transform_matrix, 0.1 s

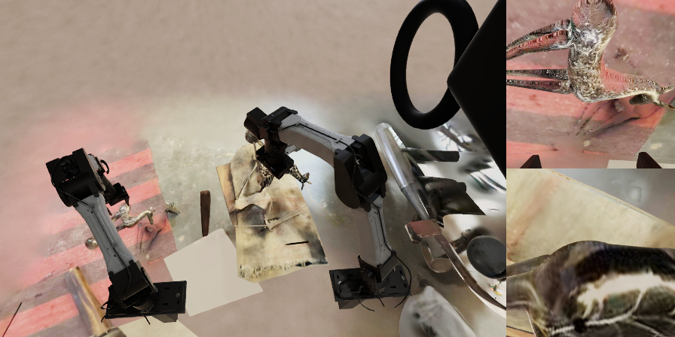R 339 -73 388, 8 -5 -100, -81 -59 -3, 49. L 373 510 145, -11 -7 -99, 53 -85 0, 67. Camera -189 27 1196, 56 -3 -83, -7 -100 0
right matrix: 0.587 -0.806 0.077 0.339 -0.806 -0.590 -0.046 -0.073 0.083 -0.035 -0.996 0.388; gripper: 0.049
left matrix: 0.841 0.529 -0.115 0.373 0.525 -0.849 -0.066 0.510 -0.132 -0.004 -0.991 0.145; gripper: 0.067

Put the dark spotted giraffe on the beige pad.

right matrix: 0.562 -0.820 0.111 0.326 -0.821 -0.569 -0.051 -0.056 0.105 -0.062 -0.992 0.376; gripper: 0.010
left matrix: 0.841 0.529 -0.114 0.373 0.525 -0.849 -0.066 0.510 -0.132 -0.004 -0.991 0.145; gripper: 0.068
